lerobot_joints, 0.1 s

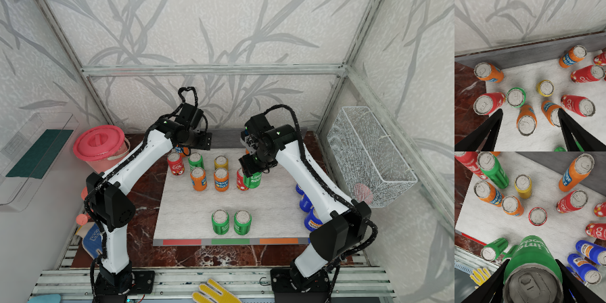R joints 27 92 99 -77 0 2, 310 -148 260, 30 16 -94, 43 -90 -2, 66. L joints -32 116 117 -56 -8 -18, 451 52 246, 57 -19 -80, -22 -97 7, 80. Camera -130 -57 877, 64 0 -77, -1 -100 -1
{"right_j1.pos": 26.9, "right_j2.pos": 91.8, "right_j3.pos": 98.5, "right_j4.pos": -76.9, "right_j5.pos": -0.4, "right_j6.pos": 1.6, "right_grip.pos": 70, "left_j1.pos": -32.0, "left_j2.pos": 115.7, "left_j3.pos": 117.2, "left_j4.pos": -56.0, "left_j5.pos": -8.3, "left_j6.pos": -17.7, "left_grip.pos": 85}

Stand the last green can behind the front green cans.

{"right_j1.pos": 32.1, "right_j2.pos": 89.2, "right_j3.pos": 97.5, "right_j4.pos": -75.3, "right_j5.pos": 3.9, "right_j6.pos": 10.3, "right_grip.pos": 53, "left_j1.pos": -29.7, "left_j2.pos": 124.6, "left_j3.pos": 126.9, "left_j4.pos": -69.1, "left_j5.pos": -9.2, "left_j6.pos": -21.2, "left_grip.pos": 86}
